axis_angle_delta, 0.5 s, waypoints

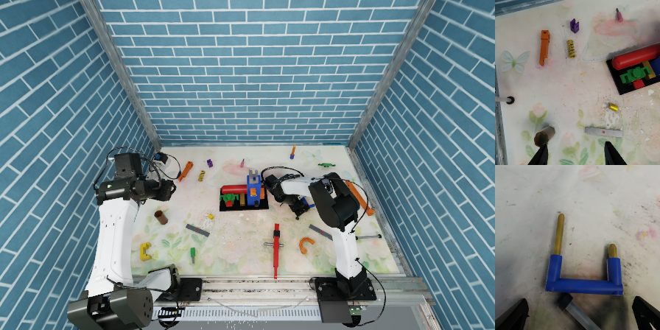R 357 -214 21, 28 -64 -72, -92 -39 -1, 94. L 279 322 262, 59 -15 -79, -24 -97 0, 48. Camera -123 35 861, 64 0 -77, 0 -100 -1

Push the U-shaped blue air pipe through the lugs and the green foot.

right position: 0.6 -2.1 -1.0; rotation: -0.37 0.23 -0.90 2.5; gripper: 9.4
left position: 0.0 0.0 0.0; rotation: -0.23 0.49 -0.84 0.1; gripper: 4.9
